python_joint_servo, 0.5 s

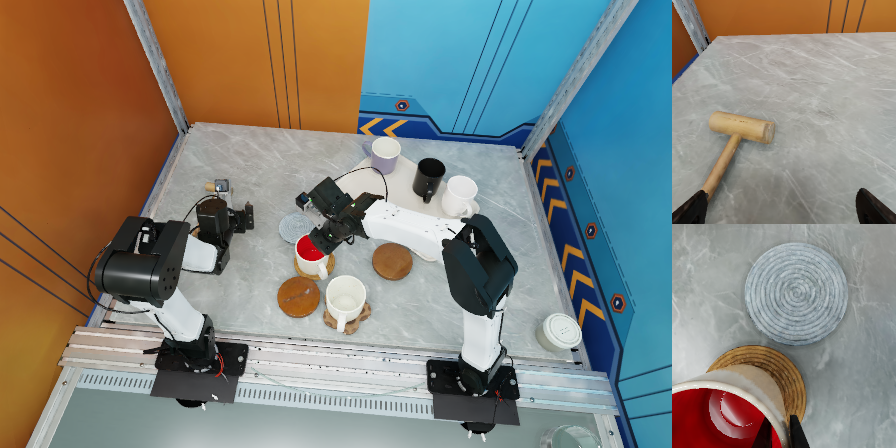R joints 52 111 83 -35 -1 -1, 290 63 79, 28 36 -89, 80 -60 1, 11. L joints -2 91 20 47 -10 0, 381 321 66, 91 14 -40, 12 -99 -7, 93. Camera -192 10 867, 56 2 -83, 8 -100 3
right.servo_j([0.901, 1.941, 1.452, -0.619, -0.009, -0.019])
right.gripper.move(0.011)
left.servo_j([-0.033, 1.585, 0.350, 0.819, -0.169, -0.005])
left.gripper.move(0.093)

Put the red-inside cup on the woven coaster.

right.servo_j([0.875, 1.935, 1.445, -0.618, -0.022, -0.043])
right.gripper.move(0.000)
